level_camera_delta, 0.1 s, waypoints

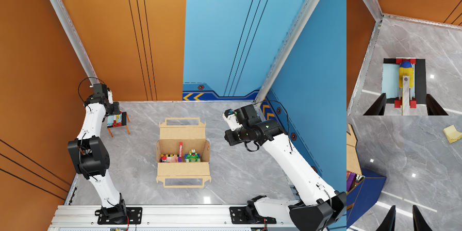R 253 639 414, -16 87 47, 94 -1 34, 26. L -352 675 617, -10 82 56, 98 0 18, 55. Camera 875, -1 76 65, 100 1 0

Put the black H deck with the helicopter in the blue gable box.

R500501500500500500501 L498521508501500500501
